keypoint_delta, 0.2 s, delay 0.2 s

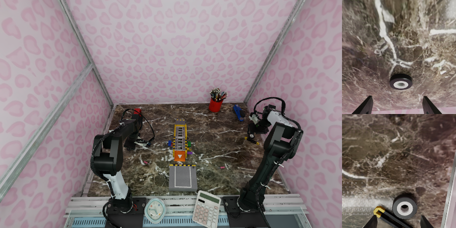R 547 830 537, -2 98 18, 100 1 5, 55. L -268 824 450, -28 96 6, -20 0 -98, 62. Camera 876, -1 76 65, 100 2 0

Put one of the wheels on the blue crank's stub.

R505494498508502499499500496 L493499499484495497480495507
